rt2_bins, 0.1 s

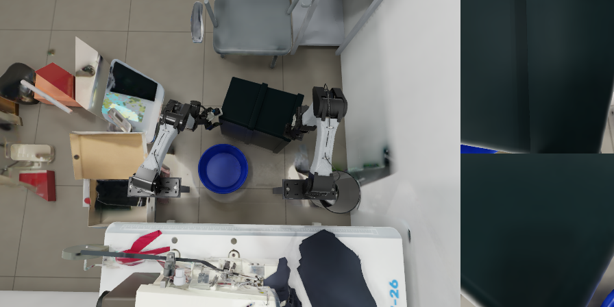R -402 -77 370, -24 79 -56, 95 30 2, 66. L -293 300 436, -3 -16 -99, 30 94 -17, 0. Camera 18 -6 1705, -16 0 -99, -2 100 0

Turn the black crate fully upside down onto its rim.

0 128 128 128 128 128 127 84 129 128 128 128 127 128 255
